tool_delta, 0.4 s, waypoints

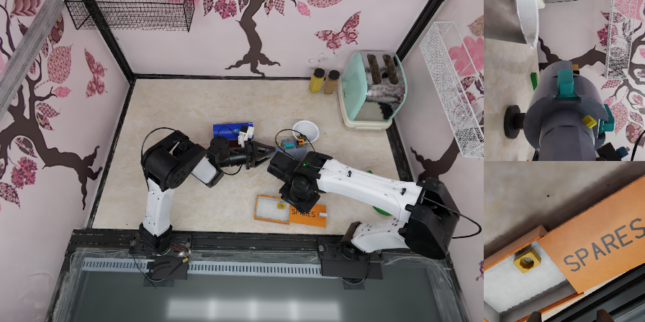R 154 777 248, 2 100 -2, 75 -3 -66, 34. L 83 759 424, 99 3 16, 4 -100 -5, 34. Camera 875, -2 89 46, 100 2 0

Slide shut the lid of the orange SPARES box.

R495500503503500497501 L500500500500500500466
